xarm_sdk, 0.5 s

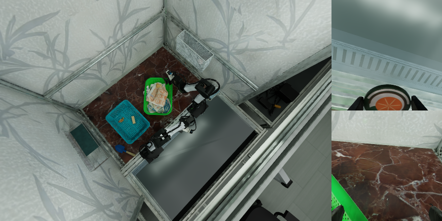R 388 -278 131, 95 -6 -32, -3 -100 9, 92. L -50 -27 42, 1 5 -100, -36 93 4, 51. Camera -67 167 1302, 17 -16 -97, -68 -73 0
right.set_servo_cartesian([388.0, -277.7, 131.3, 163.7, -70.6, 13.8])
right.set_gripper_position(850)
left.set_servo_cartesian([-49.8, -26.8, 41.6, 177.7, 1.6, -158.8])
left.set_gripper_position(473)

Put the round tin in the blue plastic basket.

right.set_servo_cartesian([388.0, -277.7, 131.3, 163.7, -70.7, 13.7])
left.set_servo_cartesian([-50.7, -31.0, 61.1, 180.0, 0.3, -158.8])
left.set_gripper_position(98)
